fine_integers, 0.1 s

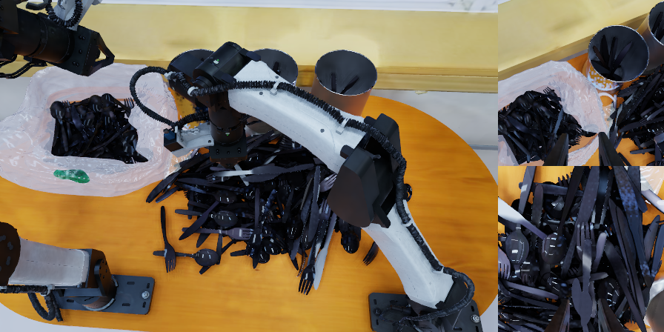R 257 78 101, -1 5 -100, 99 17 0, 24. L 337 289 289, 57 -24 -78, -39 -92 1, 26. Camera -97 -1 711, 48 5 -87, 7 -100 -2
25657,7811,10114,-20028,-23657,-448,2439,33693,28884,28915,27906,-5575,9662,2584

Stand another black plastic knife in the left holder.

25836,7653,9772,-20481,-23742,-51,2540,31088,29402,29267,27727,-6130,9346,2612
